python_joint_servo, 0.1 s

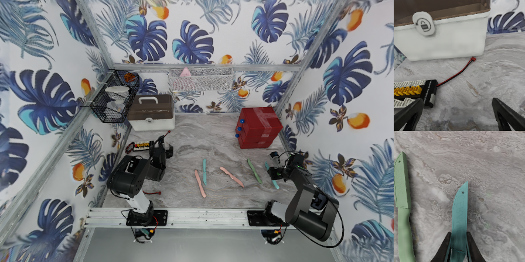R joints -30 70 31 -29 -18 -37, 236 -384 33, 46 9 -89, 17 -99 -1, 18. L joints -12 96 21 56 -20 1, 391 279 78, 94 16 -31, 11 -98 -15, 93. Camera -127 56 862, 63 0 -77, 0 -100 0
right.servo_j([-0.525, 1.224, 0.538, -0.509, -0.318, -0.642])
right.gripper.move(0.018)
left.servo_j([-0.214, 1.677, 0.366, 0.969, -0.358, 0.021])
left.gripper.move(0.093)

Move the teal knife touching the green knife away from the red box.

right.servo_j([-0.537, 1.248, 0.482, -0.421, -0.356, -0.693])
right.gripper.move(0.000)
